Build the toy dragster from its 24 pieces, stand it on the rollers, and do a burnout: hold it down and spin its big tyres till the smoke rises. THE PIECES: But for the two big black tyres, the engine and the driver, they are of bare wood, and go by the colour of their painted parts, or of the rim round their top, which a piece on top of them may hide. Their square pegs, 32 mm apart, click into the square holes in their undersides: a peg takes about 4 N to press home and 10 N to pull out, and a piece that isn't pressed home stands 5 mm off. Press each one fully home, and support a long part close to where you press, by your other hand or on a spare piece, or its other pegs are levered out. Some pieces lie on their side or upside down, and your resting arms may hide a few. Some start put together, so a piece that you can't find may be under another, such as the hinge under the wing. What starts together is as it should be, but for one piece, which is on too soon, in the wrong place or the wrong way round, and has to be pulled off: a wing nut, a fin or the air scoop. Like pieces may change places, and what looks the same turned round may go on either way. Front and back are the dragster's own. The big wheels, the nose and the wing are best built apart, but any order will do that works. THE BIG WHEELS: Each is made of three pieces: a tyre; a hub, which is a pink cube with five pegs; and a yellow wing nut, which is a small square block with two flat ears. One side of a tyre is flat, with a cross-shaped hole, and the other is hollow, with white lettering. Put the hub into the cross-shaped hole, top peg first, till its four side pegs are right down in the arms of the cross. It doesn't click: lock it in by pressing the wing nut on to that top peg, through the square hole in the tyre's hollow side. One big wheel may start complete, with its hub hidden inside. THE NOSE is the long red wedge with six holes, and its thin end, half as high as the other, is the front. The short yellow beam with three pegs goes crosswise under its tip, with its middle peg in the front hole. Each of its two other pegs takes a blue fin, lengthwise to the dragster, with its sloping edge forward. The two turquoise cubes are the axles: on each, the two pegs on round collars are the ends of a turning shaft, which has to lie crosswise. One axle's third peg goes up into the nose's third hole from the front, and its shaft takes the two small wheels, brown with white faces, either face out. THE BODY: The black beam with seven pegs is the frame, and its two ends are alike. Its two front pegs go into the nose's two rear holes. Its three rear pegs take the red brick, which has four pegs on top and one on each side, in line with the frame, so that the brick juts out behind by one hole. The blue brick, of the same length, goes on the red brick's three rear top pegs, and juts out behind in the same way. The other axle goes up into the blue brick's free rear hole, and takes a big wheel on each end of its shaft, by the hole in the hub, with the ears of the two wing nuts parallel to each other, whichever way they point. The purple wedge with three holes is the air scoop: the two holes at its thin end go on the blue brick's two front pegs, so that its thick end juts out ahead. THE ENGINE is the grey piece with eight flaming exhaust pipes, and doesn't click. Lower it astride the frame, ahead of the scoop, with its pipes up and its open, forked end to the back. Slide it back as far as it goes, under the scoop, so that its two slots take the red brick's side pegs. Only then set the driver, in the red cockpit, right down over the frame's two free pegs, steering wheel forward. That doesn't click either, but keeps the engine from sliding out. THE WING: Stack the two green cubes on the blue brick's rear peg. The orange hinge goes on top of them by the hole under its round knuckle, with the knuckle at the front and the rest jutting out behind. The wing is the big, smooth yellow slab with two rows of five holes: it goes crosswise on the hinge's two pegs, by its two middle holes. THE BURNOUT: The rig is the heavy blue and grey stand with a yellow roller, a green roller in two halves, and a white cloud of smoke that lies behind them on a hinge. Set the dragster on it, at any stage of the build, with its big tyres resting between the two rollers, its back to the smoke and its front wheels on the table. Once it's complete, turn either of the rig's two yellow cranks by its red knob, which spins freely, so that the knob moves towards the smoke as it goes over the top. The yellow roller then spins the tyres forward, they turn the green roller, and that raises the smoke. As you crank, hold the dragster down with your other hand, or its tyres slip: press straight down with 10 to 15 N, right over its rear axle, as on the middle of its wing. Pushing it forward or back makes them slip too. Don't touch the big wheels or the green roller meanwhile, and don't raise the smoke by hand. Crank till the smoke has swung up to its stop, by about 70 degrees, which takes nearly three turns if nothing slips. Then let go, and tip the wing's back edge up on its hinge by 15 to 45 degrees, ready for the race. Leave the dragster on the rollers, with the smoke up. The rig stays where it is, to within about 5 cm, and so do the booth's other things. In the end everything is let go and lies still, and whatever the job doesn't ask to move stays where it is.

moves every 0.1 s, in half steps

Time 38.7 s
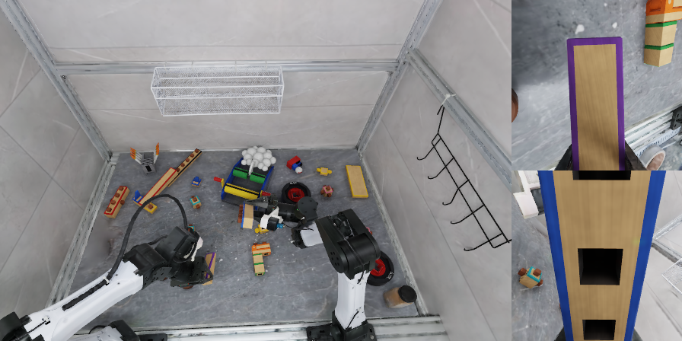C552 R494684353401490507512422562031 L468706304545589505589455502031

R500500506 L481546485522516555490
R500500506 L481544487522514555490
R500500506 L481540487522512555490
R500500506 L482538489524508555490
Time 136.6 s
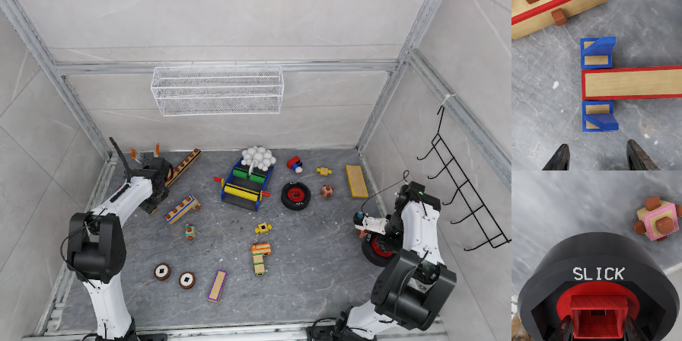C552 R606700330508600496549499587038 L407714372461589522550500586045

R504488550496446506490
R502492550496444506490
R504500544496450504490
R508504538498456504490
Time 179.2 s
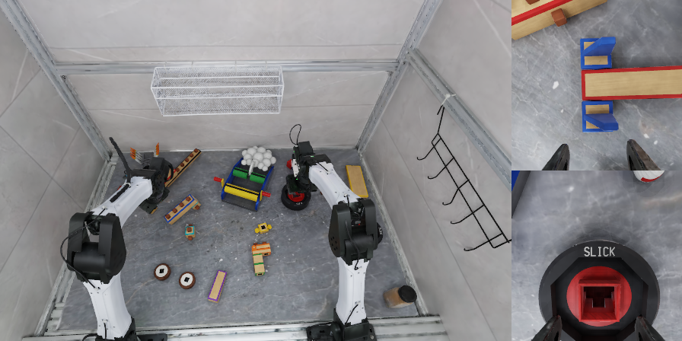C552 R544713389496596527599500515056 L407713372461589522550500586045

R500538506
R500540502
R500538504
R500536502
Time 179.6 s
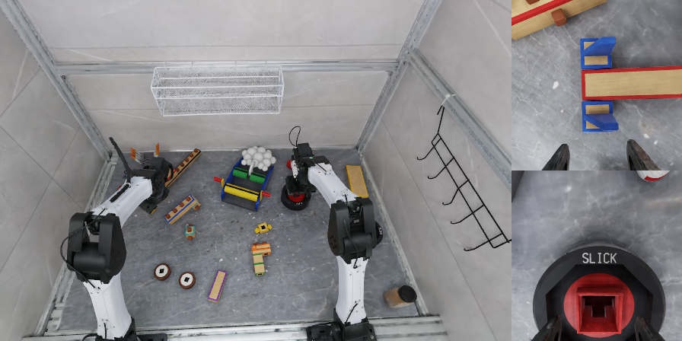C552 R543716390496596527599500515056 L407713372461589522550500586045

R500534502
R500530500
R500526500
R500522500
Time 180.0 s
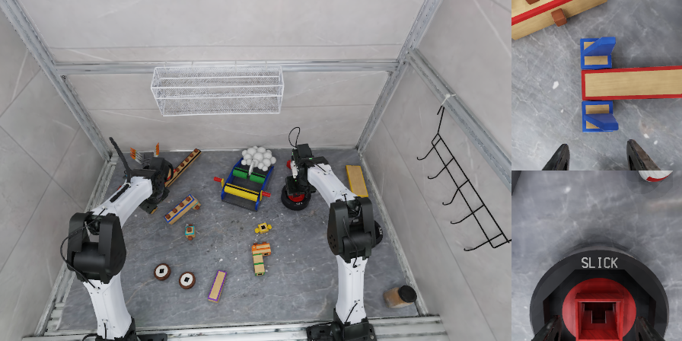C552 R543717390496596527599500515056 L407713372461589522550500586045

R500522498
R500522498
R500522498
R500520498
R500520498
R500518498
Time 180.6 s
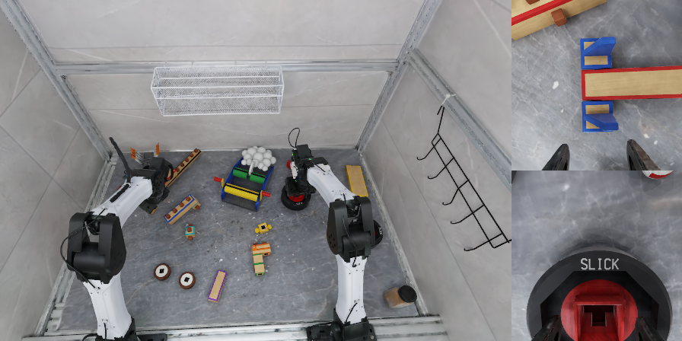C552 R543718390496596526599500515056 L407713372461589522550500586045

R500514498
R500512498
R500512498
R500512498
R500512498
R500510498
R500508498
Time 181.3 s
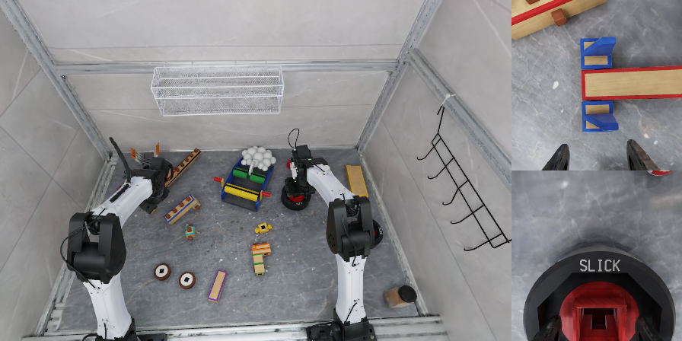C552 R543719390496597526599500515056 L407713372461589522550500586045

R500504498
R500504498
R500504498
hold
R500504498
R500504498
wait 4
R500502500500502500460
R500500500500502500460
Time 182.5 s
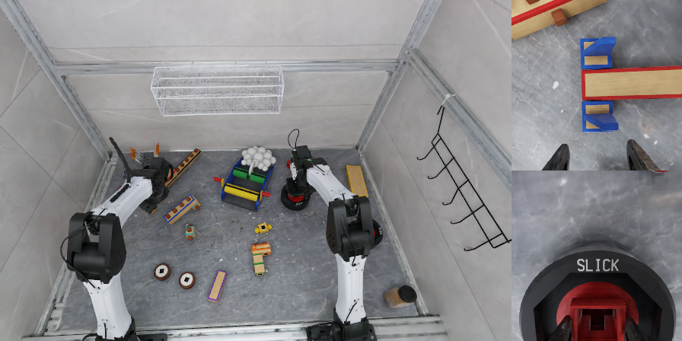C552 R544719390497597525599499515038 L407713372461589522550500586045

R500500500502502500462
R500500500502502500462
R500500500500502500462
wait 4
R500456496502500500490
R500412494
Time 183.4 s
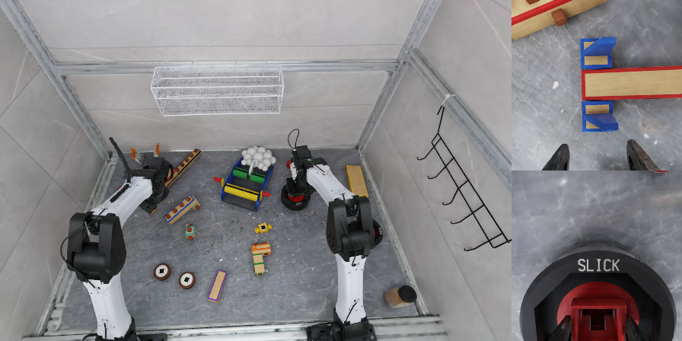C552 R544719389497597524599499515039 L407713372461589522550500586045

R506386490502496500490
R510368494506492500490
R545372484506488500490
R575376469504484498490
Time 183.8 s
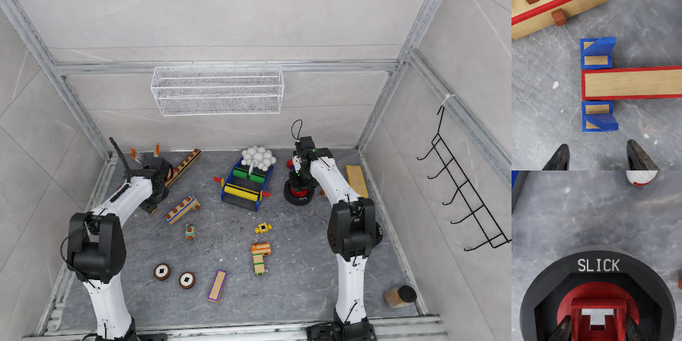C552 R547708389497597522598499517039 L407713372461589522550500586045

R594392464504484500490
R592406464506484500490
R574422465506482500490
R567444471506482502490
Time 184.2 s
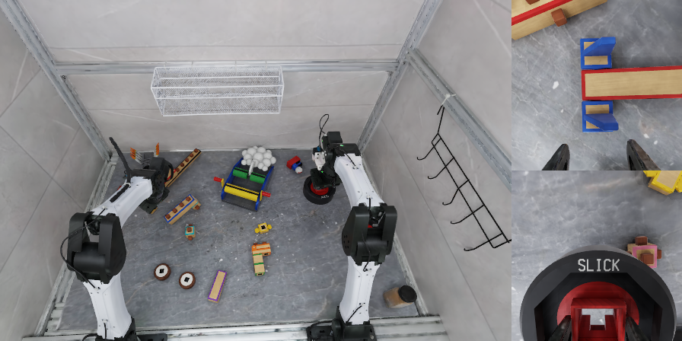C552 R564700385497598522598498520039 L407713372461589522550500586045

R565462475506482502490
R545470482506486502490
R539476490508488502490
R530474499512490503490
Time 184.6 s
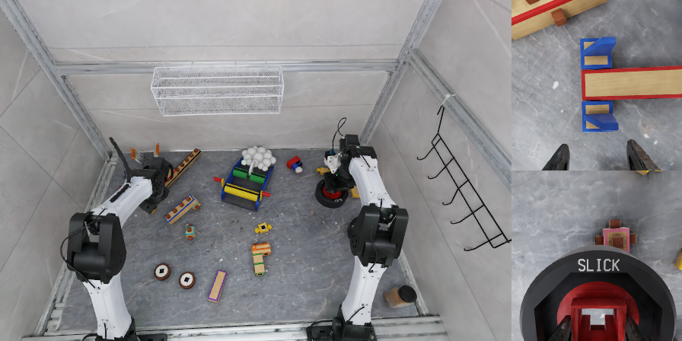C552 R574702382496598519597500523039 L407713372461589522550500586045

R520472501512490503490
R516476501512492503490
R514480501512494501490
R508482500510496500490
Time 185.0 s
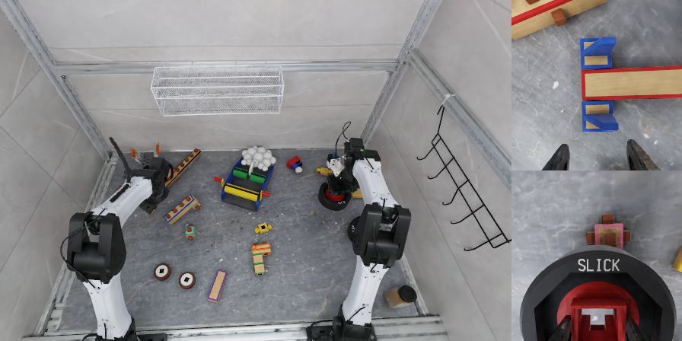C552 R577705382495598518597500524039 L407713372461589522550500586045

R502478502512496501490
R500474506514496501490
R498476506512496501490
R498472506512496503490
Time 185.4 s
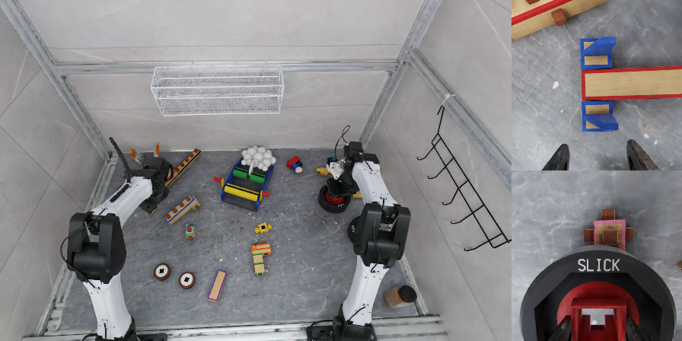C552 R578709381495598518597500524039 L407713372461589522550500586045

R498470508514496503490
R498474504512496503490
R498476504512496501490
R498474504510496500490
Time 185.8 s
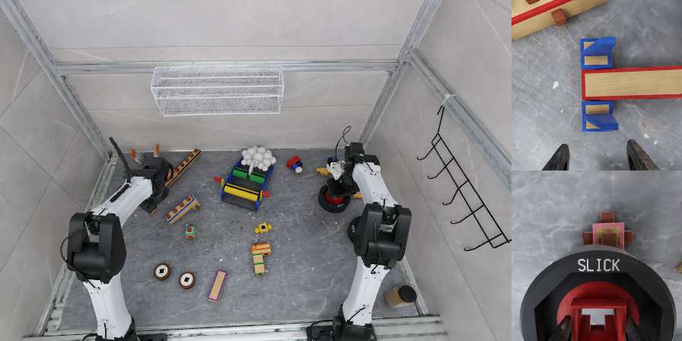C552 R578709382495598520597500525039 L407713372461589522550500586045

R498474504510496500490
R498474504508498500490
R498474504508498500490
R498474504508498500490
R498474504508498500490
R498474504508498500490
R498474504508498500490
R498474504508498500490
R498474504508498500490
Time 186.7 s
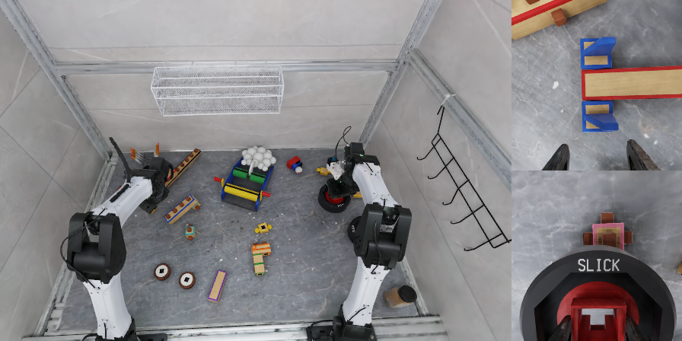C552 R578709382495598521597500525039 L407713372461589522550500586045

R498474504508498500490
R498478502506498500490
R498486500
R498496498
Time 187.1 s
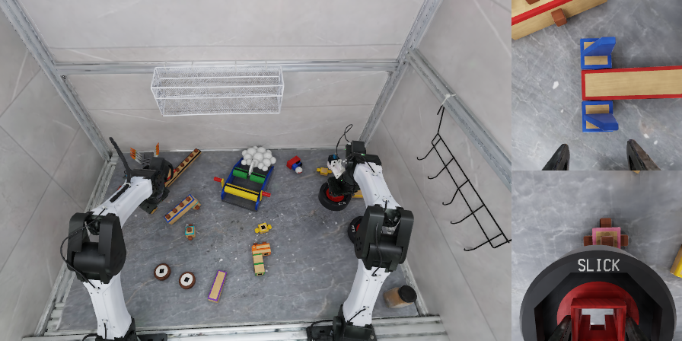C552 R578706382495597524597499525039 L407713372461589522550500586045

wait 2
R498496500
R498496500
R498496500
R498496500
R498496500
R498496500
R498496500
R488502509494496502490
R479508519488494501490
R482506541492494502490
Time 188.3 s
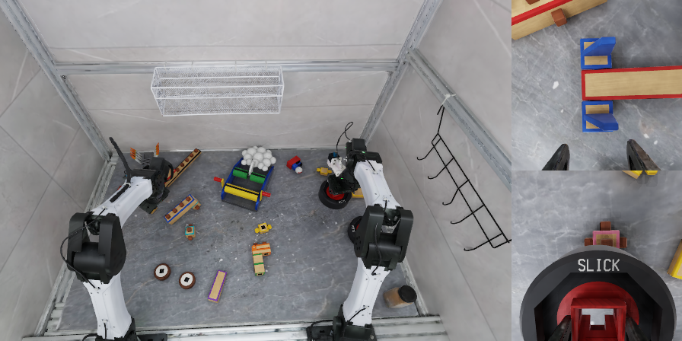C552 R577704385495597524597499526039 L407713372461589522550500586045

R488518553494496502490
R492526548494496502490
R496524542496498500490
R495520528
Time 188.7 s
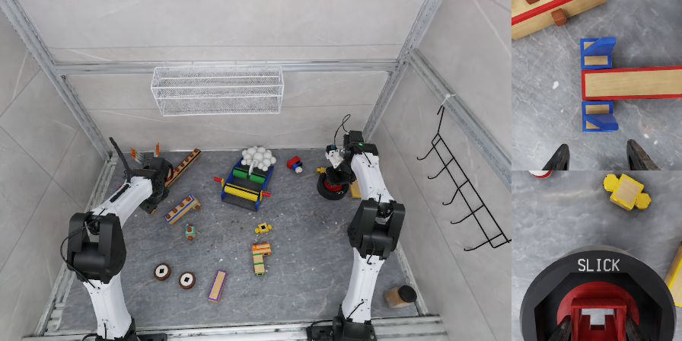C552 R577704393494596526596498527039 L407713372461589522550500586045

R495518524
R495520526494498500490
R493524522494498500490
R493534512492498500490
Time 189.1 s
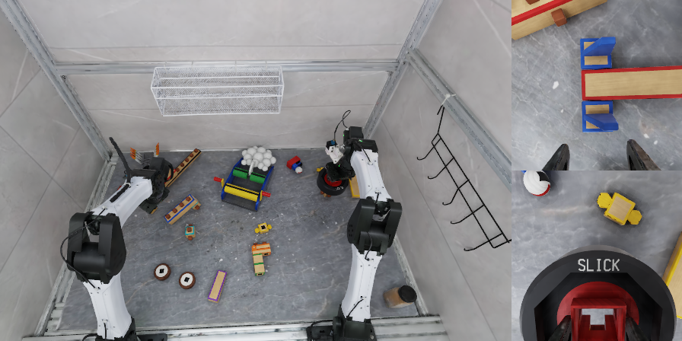C552 R578703397494596528596498527039 L407713372461589522550500586045

R492540502492498500490
R492544502492498500490
R492548502492498500490
R494550502492498500490
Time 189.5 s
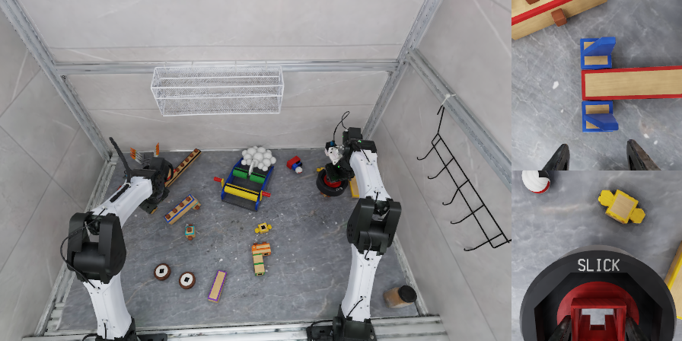C552 R577704397494596527596498527039 L407713372461589522550500586045

R494550504494498500490
R494546504494498500490
R494544504
R494538504
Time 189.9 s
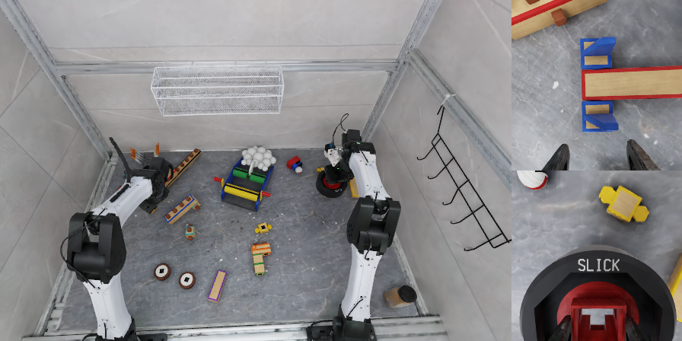C552 R577706397494596526596498528039 L407713372461589522550500586045

R494536504
R494534502494498500490
R494532502
R494534502494498500490
R494532502494498500490
R494534500494498500490
R494534500494498500490
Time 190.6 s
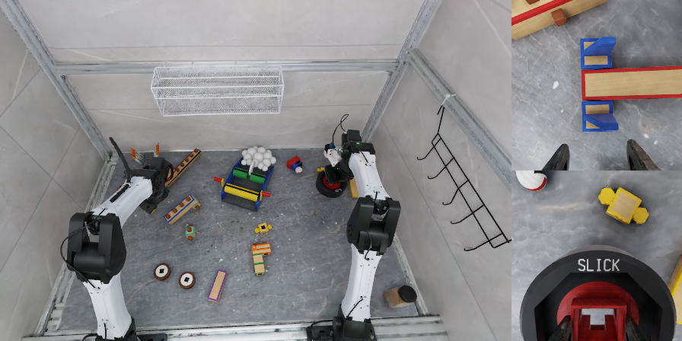C552 R577707397494596527596498528039 L407713372461589522550500586045

R494532500494500500490
R494528502
R494526502
R494526502
R494528502
R494528502
R494528502
R494528502494500500490
R494528500494500500490
R494526500494500500490
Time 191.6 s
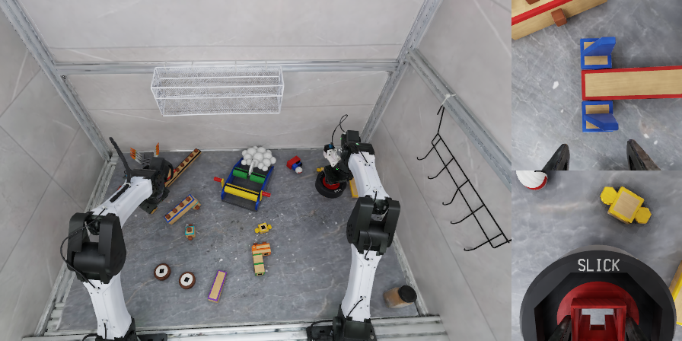C552 R577707397494596527596498528039 L407713372461589522550500586045

R496526500494500500490
R496526500494500500490
R498526500494500500490
R498526500494500500490
R496526500492500500490
R498526500492500500490
R498526500492500500490
R498522502494500500490
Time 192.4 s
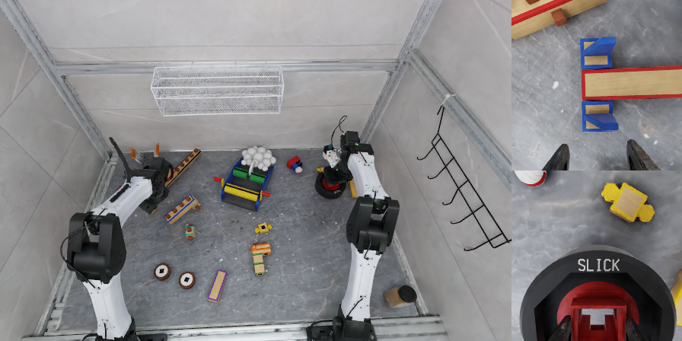C552 R577709397494597525596499528039 L407713372461589522550500586045

R498516502
R498514502
R498514502
R498516502
R498514502
R498514502
R498514502
R498514502
R498514502
R498514502
R498510502
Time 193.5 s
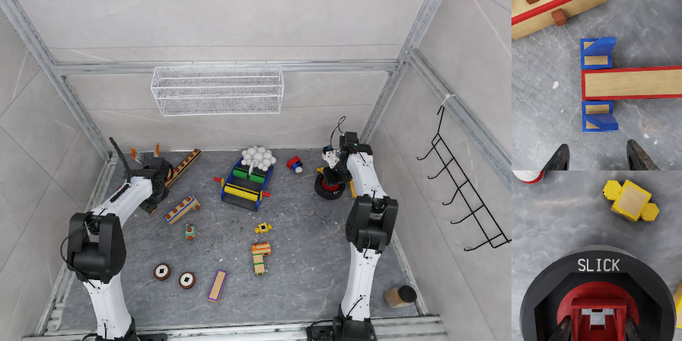C552 R577710397494597524596499529039 L407713372461589522550500586045

R498504500
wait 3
R502500502
R502504500
R502508500
R502512500
R502514502
R502516502
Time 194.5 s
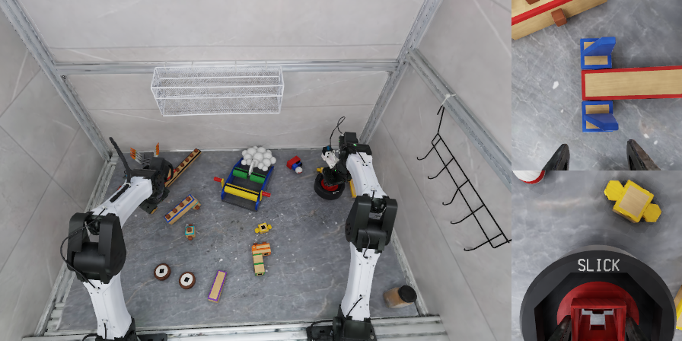C552 R576711397494597524596499529039 L407713372461589522550500586045

R502520500
R502526498
R502532498
R502538496
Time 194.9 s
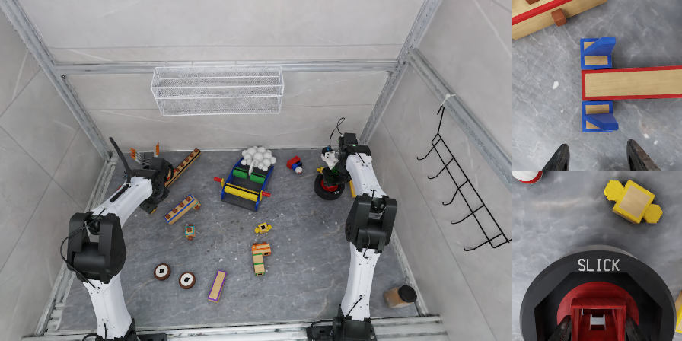C552 R576712397494597524596499529039 L407713372461589522550500586045

R502538496
R502542498
R500538498
R502528502
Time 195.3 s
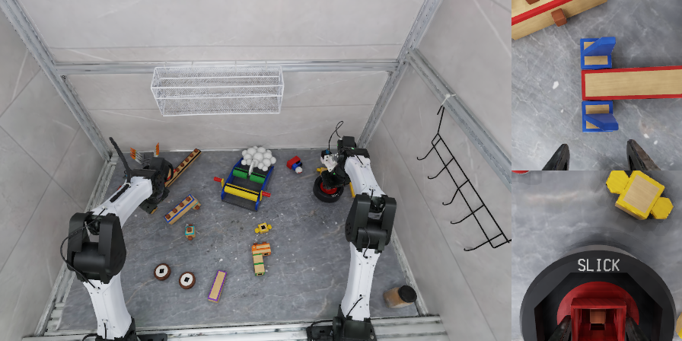C552 R576716397494597523596499529039 L407713372461589522550500586045

R502528502
R500528498
R500530498
R500526496
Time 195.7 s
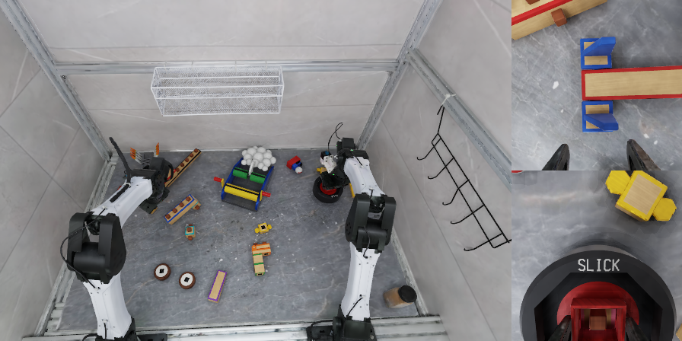C552 R576717397494597524596499529039 L407713372461589522550500586045

R500520496
R502518496
R500518496
R500518494
R502518494
R500518494
R500516494
R500516494
R500516494
R500516494
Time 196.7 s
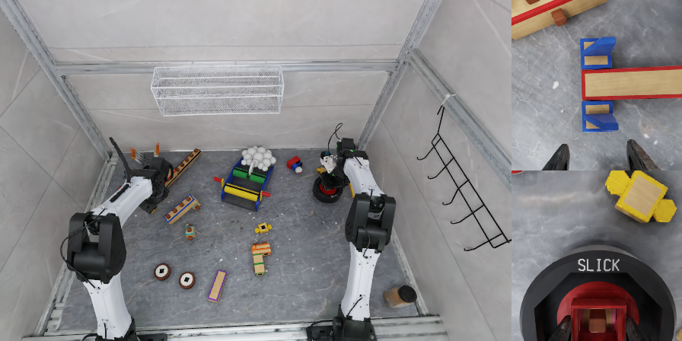C552 R576718397494597524596499529039 L407713372461589522550500586045

R500516494
R500514496
R502508498
R502504500
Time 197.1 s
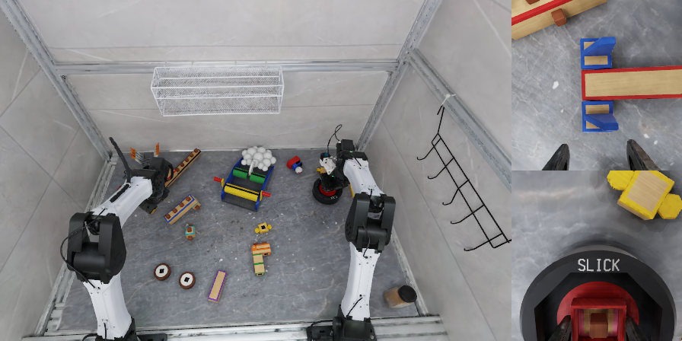C552 R576719397494597524596499529039 L407713372461589522550500586045

R502504498
R502504498
R502504498
R502504498
R502504498
R500504498
R502504498
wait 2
R502504498498500500515
R502504498498500500515
R500504498498500500513
hold
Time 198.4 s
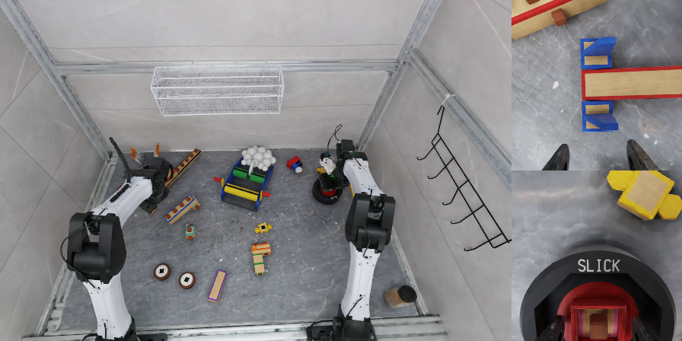C552 R576719397494597524596499529052 L407713372461589522550500586045

hold
hold
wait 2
R505474484494500500500
R509446468492502500500
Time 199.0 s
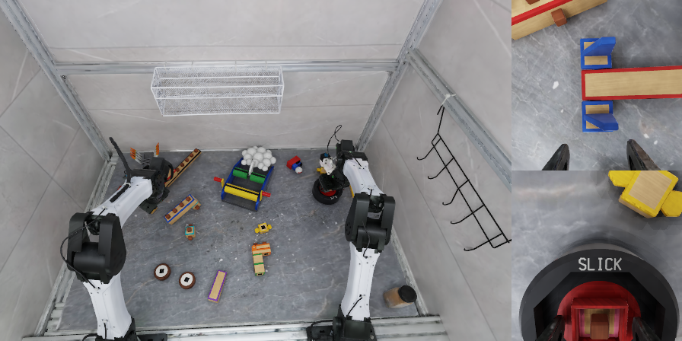C552 R576719396494597522596500529052 L407713372461589522550500586045

R514422467494506500500
R517404473498510500500
R514410499508516498514
R515420521516524497514
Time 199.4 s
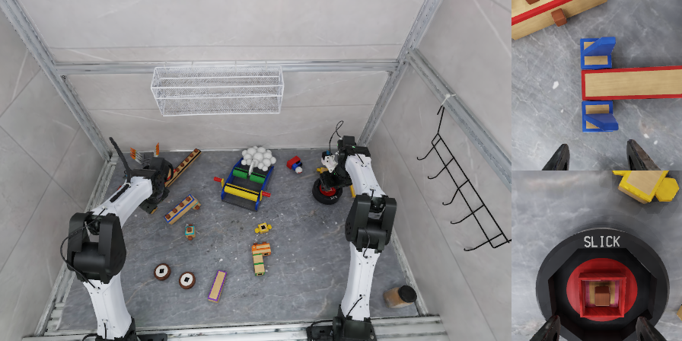C552 R577714394495598519597500526062 L407713372461589522550500586045

R515438533520528495507
R512446541522530493500
R509448556528536495513
R507450568534540498513
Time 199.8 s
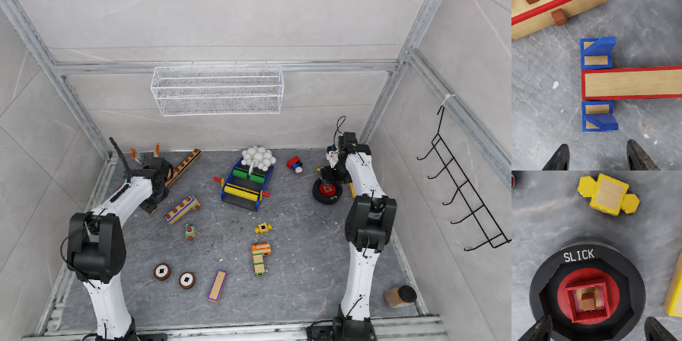C552 R578711398500597525599497511074 L407713372461589522550500586045

R503470572534544500517
R503490570532546499510
R503502570530540501505
R499514566528536501500
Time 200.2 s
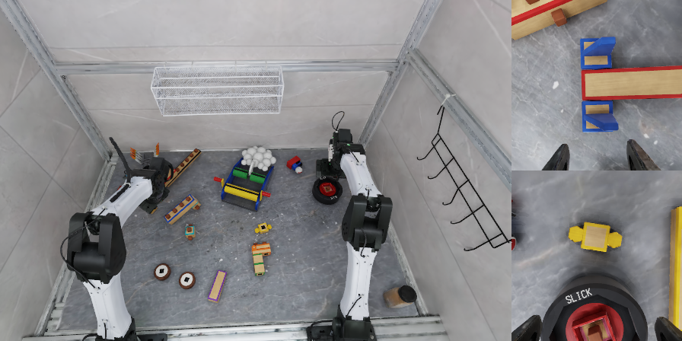C552 R577710407506593537600496492087 L407713372461589522550500586045

R499518558526528501500
R500514552524524501500
R502512548522518501500
R504508544518514501500
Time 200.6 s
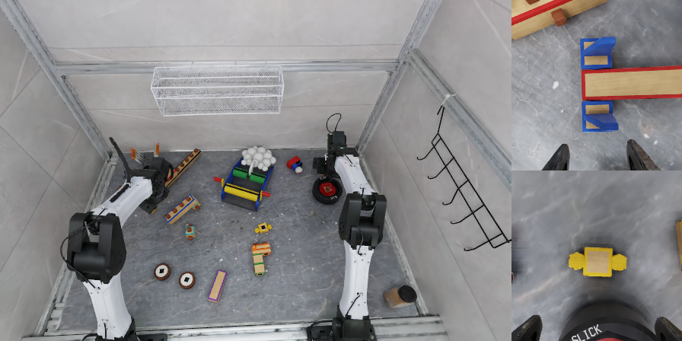C552 R576714413509590543598498483087 L407713372461589522550500586045

R504506534514510501500
R505506528512508501500
R505500526512506499500
R505498526512504499500
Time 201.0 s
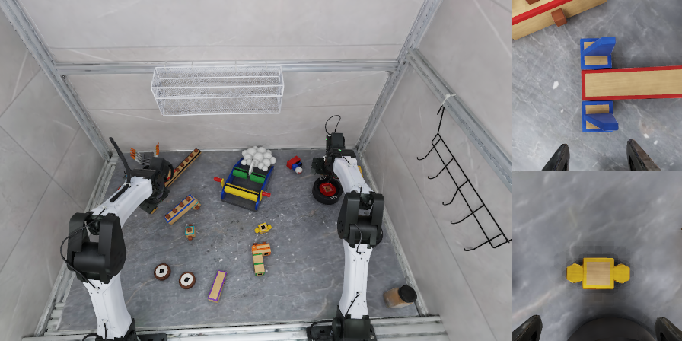C552 R576717415510589545598499480087 L407713372461589522550500586045

R507502524510504498500
R505506522508502498500
R505502520506502498500
R505492518508502498500
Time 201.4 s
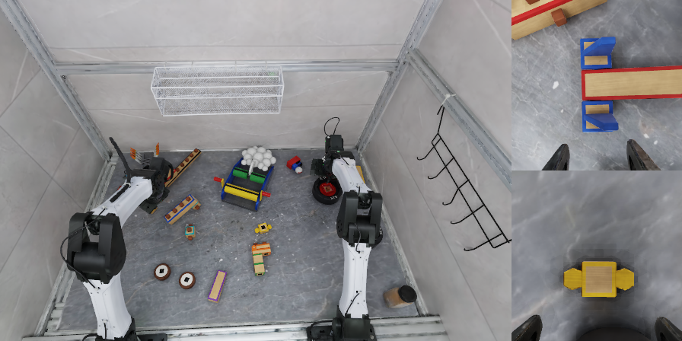C552 R577721416510589544598499480087 L407713372461589522550500586045

R505482518510502498500
R505474520512502499500
R505474520510502498500
R505474518510502498500
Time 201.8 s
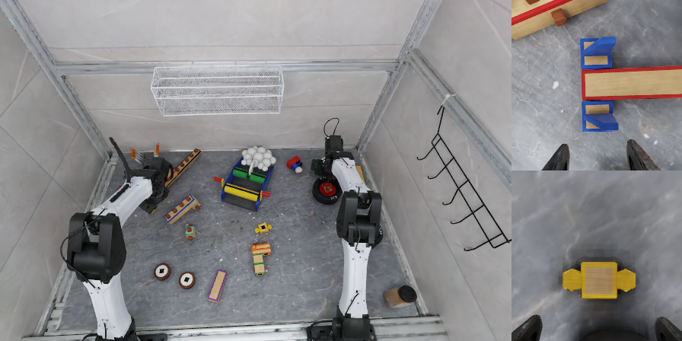C552 R577721416510589544598499480087 L407713372461589522550500586045

R505474518510502498500
R505474518510502498500
R505474518510502498500
R505474518510502498500
R505476516510502498500
R505480514508502498500
R504486508506502500500
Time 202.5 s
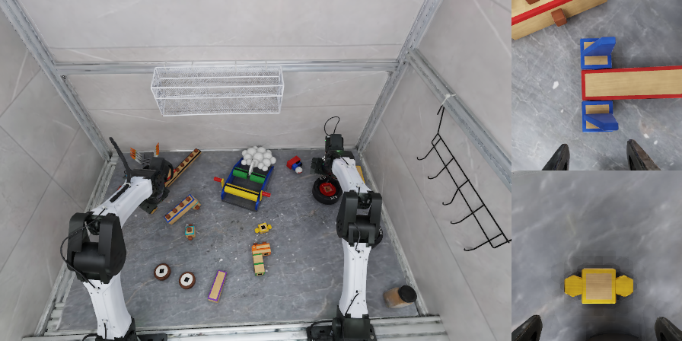C552 R577720417511588546598499480087 L407713372461589522550500586045

R502488506
R502488506
R502488504
R502488504
R502490504
R502490504
R502490504
R502488504
R502490504
R502490504
R502490504
R502490502
R508498510
R513506519
R511516525
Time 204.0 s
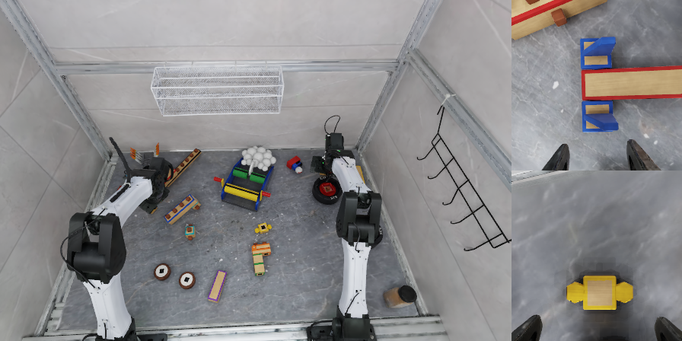C552 R577719420511587549598499479087 L407713372461589522550500586045

R507528520
R506528510
R506524508
R508516508
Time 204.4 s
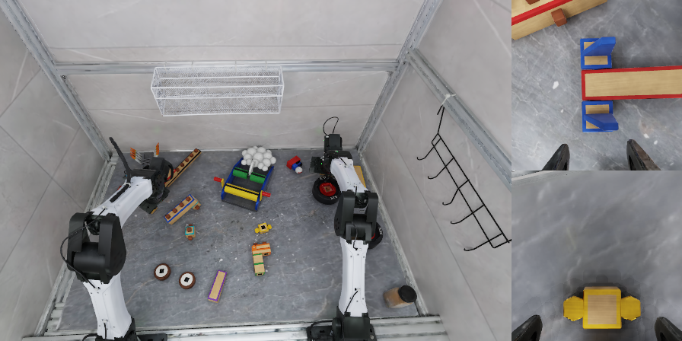C552 R577723422511587548598499479087 L407713372461589522550500586045

R508512508
R508514508
R508516510
R508516510
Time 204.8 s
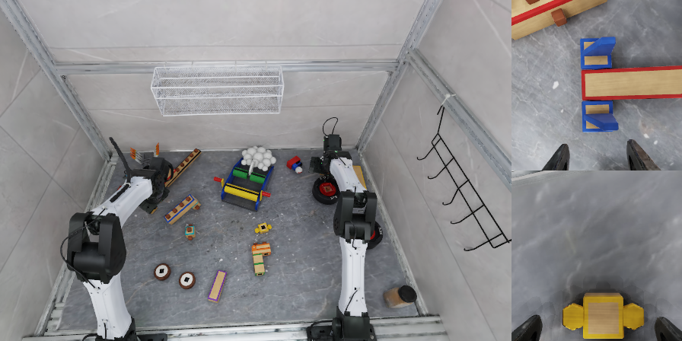C552 R577724423511587548598499479087 L407713372461589522550500586045

R508516508
R508512506
R508506504
R508504504
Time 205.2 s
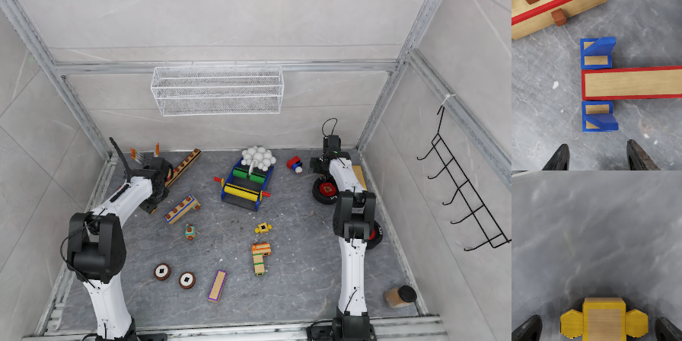C552 R577726423511587548598499479087 L407713372461589522550500586045

R508502502
R508502504
R508502502
R508502502
R508504502
R508504502
R508504502
R508504502
R508504502
R506504502
R504502502
R500502502
